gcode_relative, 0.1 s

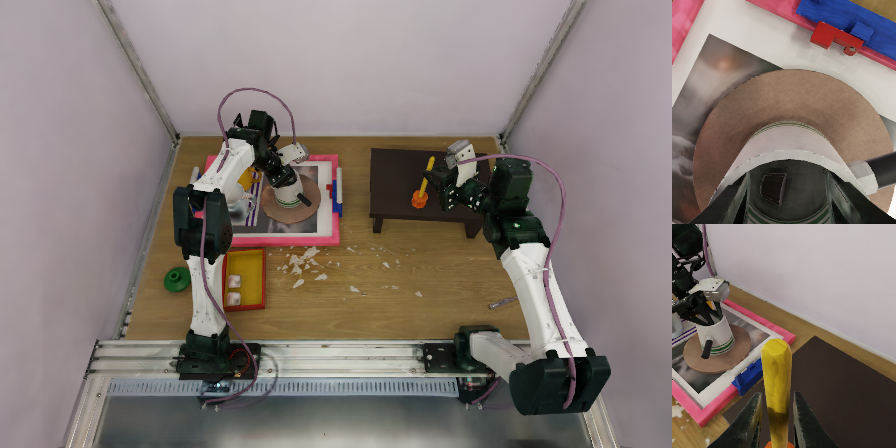R 330 -193 323, 75 59 -30, 62 -78 0, 10. L 481 146 111, 23 -42 -87, -88 -47 -1, 32. Camera -173 16 950, 51 0 -86, 0 -100 0

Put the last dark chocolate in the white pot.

T1 G91 G1 X0.0 Y0.0 Z0.0 A0.0 B0.0 C0.0 S0.0
T2 G91 G1 X-0.6 Y1.2 Z6.2 A0.1 B-0.3 C0.0 S31.8
